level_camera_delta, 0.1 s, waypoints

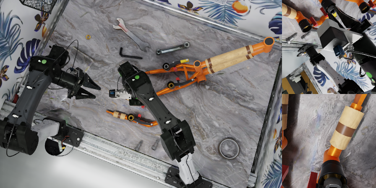R -11 1097 263, 0 100 1, 1 -1 100, 21. L -175 960 254, 83 50 -25, 53 -56 64, 39. Camera 1181, 0 97 25, 100 0 0

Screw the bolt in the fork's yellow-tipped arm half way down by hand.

R500501500499585500496 L501500499502500500501
